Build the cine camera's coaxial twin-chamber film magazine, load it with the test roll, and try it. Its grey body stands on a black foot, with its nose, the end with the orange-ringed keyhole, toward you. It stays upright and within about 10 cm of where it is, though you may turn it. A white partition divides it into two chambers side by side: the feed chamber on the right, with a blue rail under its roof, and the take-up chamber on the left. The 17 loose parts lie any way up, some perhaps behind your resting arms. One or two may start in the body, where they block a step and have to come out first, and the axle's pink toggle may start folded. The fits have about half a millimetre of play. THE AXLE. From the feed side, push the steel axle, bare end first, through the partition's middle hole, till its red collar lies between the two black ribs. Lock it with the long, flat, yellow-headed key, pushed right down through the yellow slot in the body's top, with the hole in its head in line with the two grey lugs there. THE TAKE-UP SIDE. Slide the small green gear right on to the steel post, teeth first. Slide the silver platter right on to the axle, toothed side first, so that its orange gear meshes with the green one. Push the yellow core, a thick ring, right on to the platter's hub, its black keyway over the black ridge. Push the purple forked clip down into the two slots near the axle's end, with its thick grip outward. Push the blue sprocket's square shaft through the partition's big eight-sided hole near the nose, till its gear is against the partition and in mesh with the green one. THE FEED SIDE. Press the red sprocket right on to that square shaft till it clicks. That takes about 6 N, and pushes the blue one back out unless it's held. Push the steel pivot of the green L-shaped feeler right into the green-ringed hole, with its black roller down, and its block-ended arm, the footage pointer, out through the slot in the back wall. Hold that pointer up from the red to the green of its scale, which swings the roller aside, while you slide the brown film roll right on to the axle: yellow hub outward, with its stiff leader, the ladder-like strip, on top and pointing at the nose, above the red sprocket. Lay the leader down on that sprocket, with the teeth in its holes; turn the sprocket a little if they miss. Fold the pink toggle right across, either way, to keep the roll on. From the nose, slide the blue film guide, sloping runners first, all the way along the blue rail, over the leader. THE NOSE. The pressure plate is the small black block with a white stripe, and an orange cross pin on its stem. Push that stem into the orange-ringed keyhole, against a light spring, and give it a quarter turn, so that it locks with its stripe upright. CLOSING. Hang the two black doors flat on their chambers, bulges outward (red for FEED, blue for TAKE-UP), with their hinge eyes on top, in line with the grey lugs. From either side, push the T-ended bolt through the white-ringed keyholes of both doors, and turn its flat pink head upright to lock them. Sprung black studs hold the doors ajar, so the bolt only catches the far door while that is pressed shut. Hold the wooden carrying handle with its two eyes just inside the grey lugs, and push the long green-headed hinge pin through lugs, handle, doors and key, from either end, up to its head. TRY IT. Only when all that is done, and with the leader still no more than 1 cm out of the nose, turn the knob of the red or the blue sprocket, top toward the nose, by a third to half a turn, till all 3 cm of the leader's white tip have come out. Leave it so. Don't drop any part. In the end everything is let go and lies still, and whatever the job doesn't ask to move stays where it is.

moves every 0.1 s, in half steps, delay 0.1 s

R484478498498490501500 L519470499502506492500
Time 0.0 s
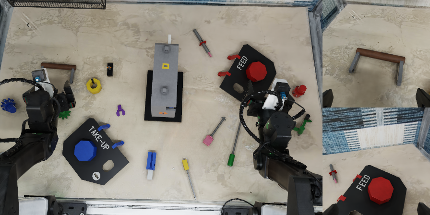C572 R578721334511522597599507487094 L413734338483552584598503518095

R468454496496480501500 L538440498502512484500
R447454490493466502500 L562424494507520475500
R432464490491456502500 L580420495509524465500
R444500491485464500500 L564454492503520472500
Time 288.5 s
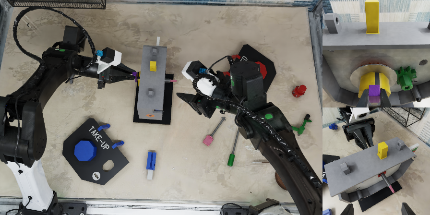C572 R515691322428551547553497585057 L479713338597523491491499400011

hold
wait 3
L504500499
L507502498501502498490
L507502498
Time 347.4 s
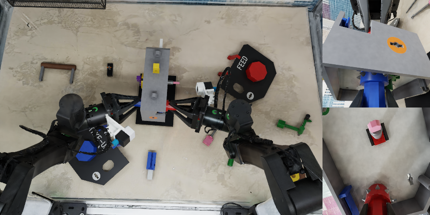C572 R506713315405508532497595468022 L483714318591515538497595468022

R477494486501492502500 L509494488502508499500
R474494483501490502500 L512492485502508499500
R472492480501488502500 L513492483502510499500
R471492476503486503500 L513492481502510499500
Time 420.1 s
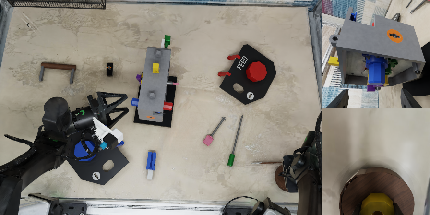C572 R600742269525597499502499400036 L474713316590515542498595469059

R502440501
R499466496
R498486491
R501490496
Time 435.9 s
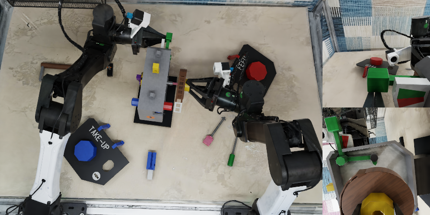C572 R519720333409509540503599485036 L504711366599500486486500401000

R492500498
R494502500
hold
hold
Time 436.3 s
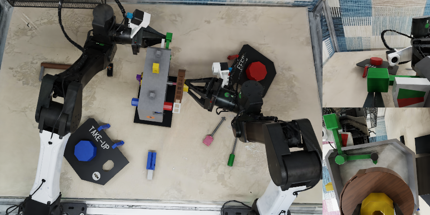C572 R518719333409508540502599485036 L504711366599500486486500401000

hold
hold
hold
hold
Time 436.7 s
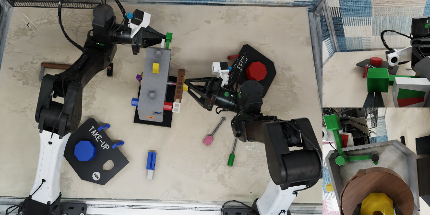C572 R518719333409508540502599486036 L504711366599500486486500401000

R494504500
R487502501
R485502502
R491502504
R497502503
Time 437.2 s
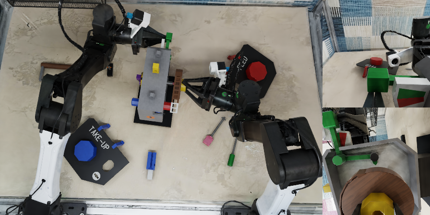C572 R516720333408508539502599485036 L504711366599500486486500401000

R497502503
R493502502
R487502503
R486502505
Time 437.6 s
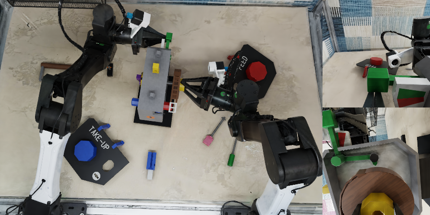C572 R514720333408508539502599485036 L504711366599500486486500401000

R491502504
R497502503
hold
hold
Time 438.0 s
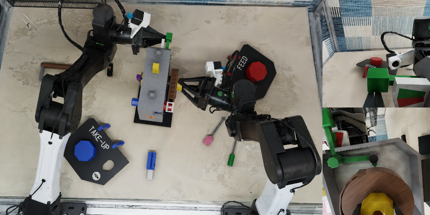C572 R513720334408508539502599485036 L504710366599500486486500401000

hold
R491502502
R481502503
R472502503
R472502503
R481502503
R484502504
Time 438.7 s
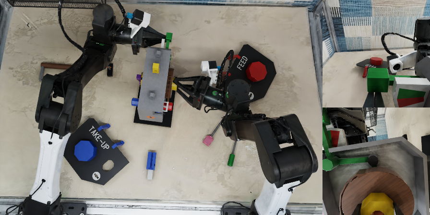C572 R509720334408508539503599485036 L504710366599500486486500401000

R484502504
R481502501
R485502502
R487502501
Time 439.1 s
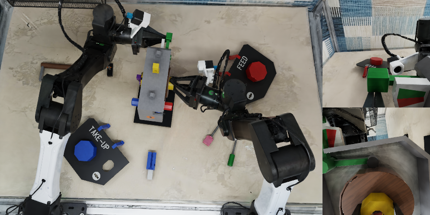C572 R507720335408508540502599485036 L504710366599500486486500401000

R489502501
R492502500
R492502500
R494502500
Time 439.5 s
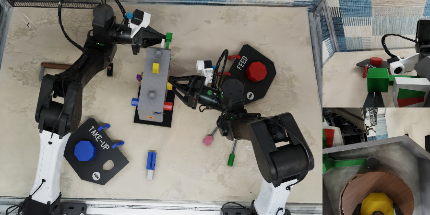C572 R506720335408508540502599485036 L504711366599500486486500401000

R494502500
R494502500
R496502499
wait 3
R496502499509498498490
R494502500521496497490
R498500501533496494490
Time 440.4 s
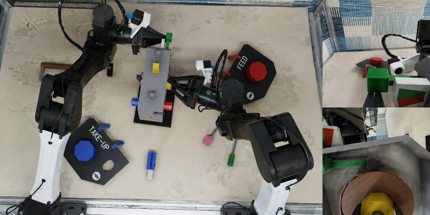C572 R505720335408507539502599487036 L504711366599500486486500401000

R501500502539498494490
R504500501541498492490
R504500501545498493490
R504502499535498495490
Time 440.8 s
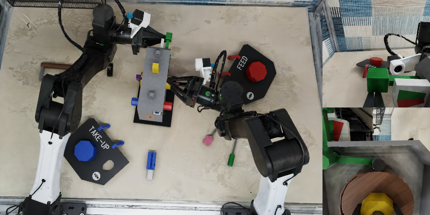C572 R505720335408502539504600504036 L504711366599500486486500401000

R504500499524500496490
R504502501513500497490
R504502501507500496490
R504502499507500498490
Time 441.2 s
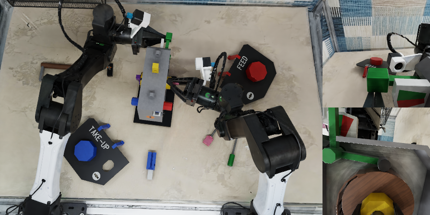C572 R505720335408500539505599512036 L504711366599500486486500401000

R504502501505500497490
R504502499
R504502501
hold
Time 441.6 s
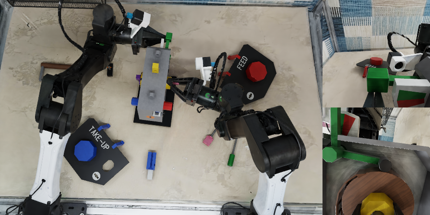C572 R505720335408500539506599514036 L504711366599500486486500401000

hold
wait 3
L505508497
L509518496
L509526496
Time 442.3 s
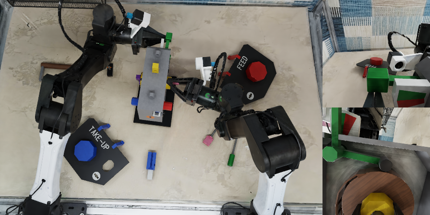C572 R505720335408500539506599515036 L504710366599500487487500401000

L509534498
L509542498
L511548499
L491540502
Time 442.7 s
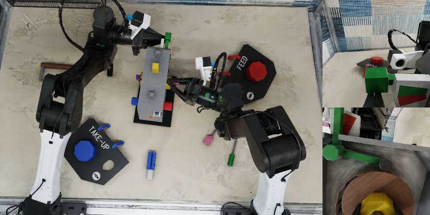C572 R505720335408500539506599515036 L504713366599500487487501401000

L474532503
L461522506
L463516507
L461512506
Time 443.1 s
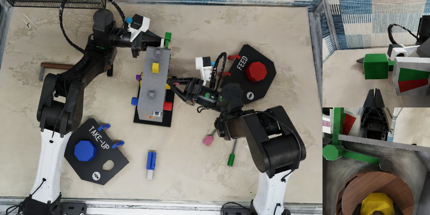C572 R505720335408500539506599515036 L501716367599500488488501401000

L468512502
L474510497
L476508496
L476508496
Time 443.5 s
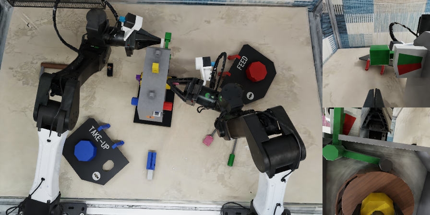C572 R505720335408500539506599515036 L498716367599500488488501401000

L474506497
L476504498
L480502497
L486502496
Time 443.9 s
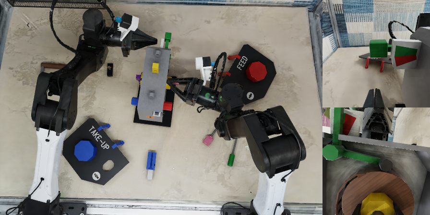C572 R505720335408500539506599515036 L495717368599500488488501401000

L491500495
L493500496
L493500496
L493500496
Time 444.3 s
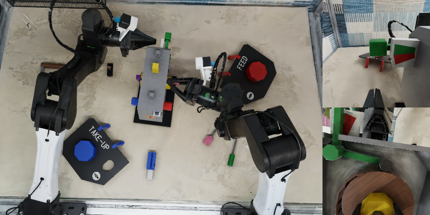C572 R505720335408500539506599515036 L494717367599500488488501401000

L494500498
L496498499
hold
hold
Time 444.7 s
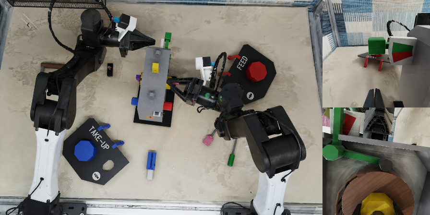C572 R505720335408500539506599515036 L494718367599500487487500401000

hold
R501502498500500500540
R501502498500500500540
R501500498500500500540
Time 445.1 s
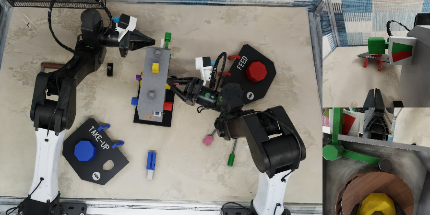C572 R505721335408501539507599514073 L494718367599500487487500401000

R501498498502500501509
hold
hold
hold
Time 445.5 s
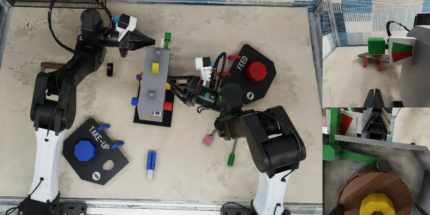C572 R505721335408501539507599514081 L494718367599500487487500401000

hold
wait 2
R510498494
R519500491
R526502488
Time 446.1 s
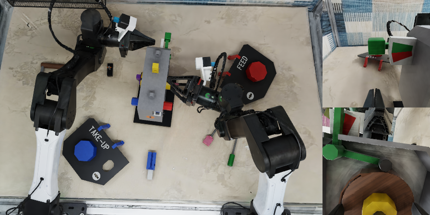C572 R505721335408500539506599514081 L494718367599500487487500401000

R528498489
R523492490
R518488488
R518486488
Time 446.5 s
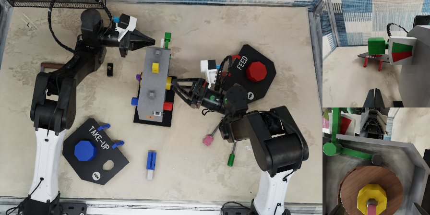C572 R509723334408501540507599513081 L494718367599500487487500401000

R518484488
R517482490
R511480490
R506478493
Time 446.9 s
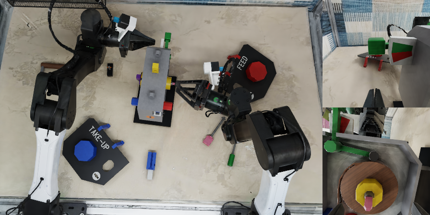C572 R512723333408502540507599512081 L494718367599500487487499401000

R503476495
R503476497
R503476497
R503476497
